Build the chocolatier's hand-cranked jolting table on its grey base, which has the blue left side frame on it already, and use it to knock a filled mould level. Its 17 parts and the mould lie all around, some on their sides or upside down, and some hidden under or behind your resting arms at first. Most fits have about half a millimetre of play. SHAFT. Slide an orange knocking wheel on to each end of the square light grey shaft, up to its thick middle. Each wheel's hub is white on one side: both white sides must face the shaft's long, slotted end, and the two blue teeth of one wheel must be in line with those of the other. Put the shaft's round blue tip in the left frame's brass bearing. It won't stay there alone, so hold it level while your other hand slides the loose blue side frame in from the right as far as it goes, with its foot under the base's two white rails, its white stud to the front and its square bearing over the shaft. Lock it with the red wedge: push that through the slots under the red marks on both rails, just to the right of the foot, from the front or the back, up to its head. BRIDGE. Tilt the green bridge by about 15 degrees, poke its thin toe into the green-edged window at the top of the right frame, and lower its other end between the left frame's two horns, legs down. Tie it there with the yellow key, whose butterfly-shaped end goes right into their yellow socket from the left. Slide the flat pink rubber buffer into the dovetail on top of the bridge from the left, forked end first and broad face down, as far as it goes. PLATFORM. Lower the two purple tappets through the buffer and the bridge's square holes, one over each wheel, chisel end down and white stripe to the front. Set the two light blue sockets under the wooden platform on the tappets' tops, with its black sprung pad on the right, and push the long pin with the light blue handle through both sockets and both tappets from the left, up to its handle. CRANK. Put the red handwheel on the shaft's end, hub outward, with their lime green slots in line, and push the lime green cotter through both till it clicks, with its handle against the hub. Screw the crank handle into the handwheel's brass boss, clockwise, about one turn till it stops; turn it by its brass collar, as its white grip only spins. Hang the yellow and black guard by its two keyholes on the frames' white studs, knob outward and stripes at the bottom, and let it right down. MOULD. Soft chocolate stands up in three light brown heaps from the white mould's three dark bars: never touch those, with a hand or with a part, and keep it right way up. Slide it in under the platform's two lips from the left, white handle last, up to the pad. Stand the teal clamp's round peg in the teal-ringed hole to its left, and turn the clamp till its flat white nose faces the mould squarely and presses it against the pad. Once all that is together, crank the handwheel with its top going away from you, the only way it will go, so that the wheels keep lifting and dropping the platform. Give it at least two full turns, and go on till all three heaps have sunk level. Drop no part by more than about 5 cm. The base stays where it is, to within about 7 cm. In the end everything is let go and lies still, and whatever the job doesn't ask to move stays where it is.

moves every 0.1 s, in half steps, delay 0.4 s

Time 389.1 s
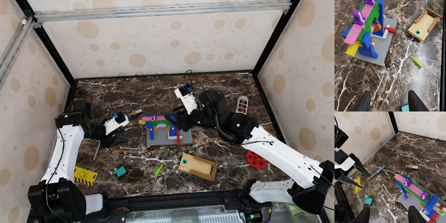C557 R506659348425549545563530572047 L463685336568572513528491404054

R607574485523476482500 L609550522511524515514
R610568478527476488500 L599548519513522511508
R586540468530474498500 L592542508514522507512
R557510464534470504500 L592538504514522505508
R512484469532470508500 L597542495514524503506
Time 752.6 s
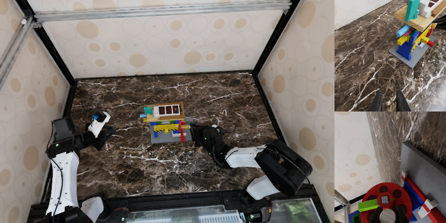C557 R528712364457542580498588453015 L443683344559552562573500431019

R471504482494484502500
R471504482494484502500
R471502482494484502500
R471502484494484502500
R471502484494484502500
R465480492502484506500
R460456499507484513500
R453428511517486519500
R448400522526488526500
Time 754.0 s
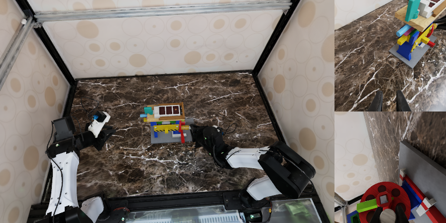C557 R528712363457544579499587451015 L443683344559552562573500431019

R459388539526492524500
R459388539526492524500
R459390541527490522500
R461400537523490520500
R463412536521488517500
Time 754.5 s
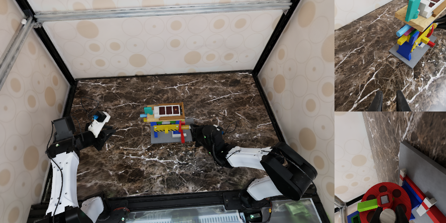C557 R528712363458547578501586449015 L443683344559552562573500431019

R463418536519490517500
R465422536519490515500
R467414546523492516500
R470406556527496518500
R472412556525496518500
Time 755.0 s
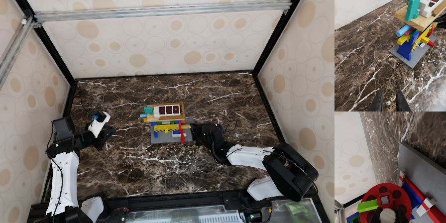C557 R528712364458549576502584446015 L443683344559552562573500431019

R472420556523496516500
R474426556521498516500
R476430558521498514500
R478436559521498512500
R478444561519500511500
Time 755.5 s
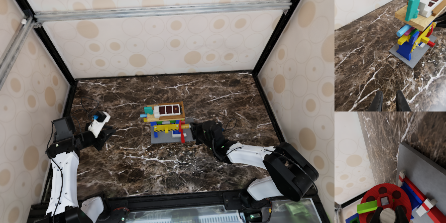C557 R528712365457552574504583444015 L443683344559552562573500431019

R478448561519500509500
R478450561519500511500
R480438561521500514500
R476434560523498514500
R474438560523498514500
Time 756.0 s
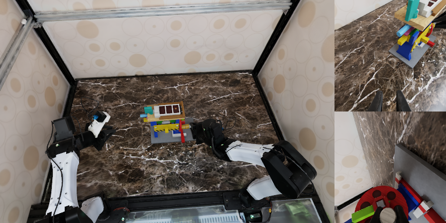C557 R528715366458556571507580441015 L443683344559552562573500431019

R470438560523496516500
R464436558523494516500
R462434555525494518500
R458430553525492518500
R460430551525492518500
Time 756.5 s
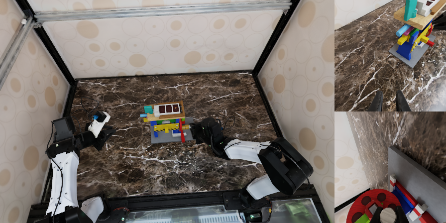C557 R528717367457558570508579439015 L443683344559552562573500431019

R460430549525492518500
R462430550525494518500
R462430550525494518500
R462430550525494518500
R462430550525494518500
